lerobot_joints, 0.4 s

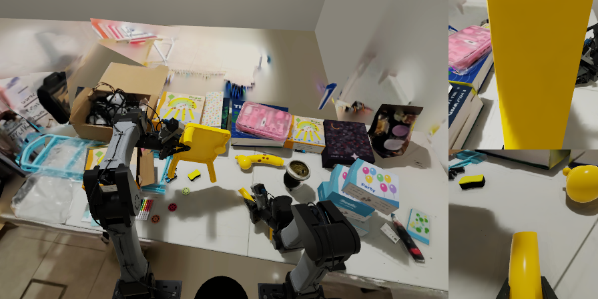R joints 10 101 13 62 -25 -7, 323 -103 32, 73 55 -41, 57 -82 -8, 23. L joints 8 119 109 -79 68 90, 420 134 229, 14 -91 -38, -99 -15 -2, 12. Camera -72 10 849, 62 -1 -79, 2 -100 3
{"right_j1.pos": 9.8, "right_j2.pos": 101.2, "right_j3.pos": 12.6, "right_j4.pos": 61.9, "right_j5.pos": -24.5, "right_j6.pos": -6.9, "right_grip.pos": 25, "left_j1.pos": 8.2, "left_j2.pos": 118.9, "left_j3.pos": 109.0, "left_j4.pos": -78.8, "left_j5.pos": 67.7, "left_j6.pos": 90.0, "left_grip.pos": 12}

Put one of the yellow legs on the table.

{"right_j1.pos": 11.1, "right_j2.pos": 107.1, "right_j3.pos": 11.2, "right_j4.pos": 68.8, "right_j5.pos": -22.1, "right_j6.pos": -10.2, "right_grip.pos": 0, "left_j1.pos": 8.2, "left_j2.pos": 118.9, "left_j3.pos": 108.9, "left_j4.pos": -78.7, "left_j5.pos": 67.7, "left_j6.pos": 90.0, "left_grip.pos": 0}
